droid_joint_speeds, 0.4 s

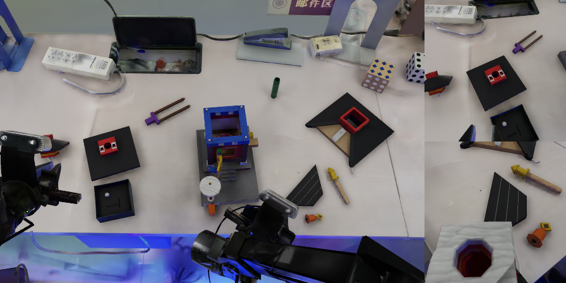R joints 63 107 59 -50 60 101, 265 -128 62, 72 -48 -51, -56 -83 -1, 40. L joints 2 50 53 -38 9 8, 293 283 243, 80 -15 -59, -19 -98 -1, 16. Camera 0 -2 862, 48 1 -88, -1 -100 -1

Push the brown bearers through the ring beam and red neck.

[-0.01, -0.19, 0.31, -0.51, -0.02, -0.02, 0.68, -0.05, 0.50, 0.41, -0.13, 0.07, 0.26, 0.83]
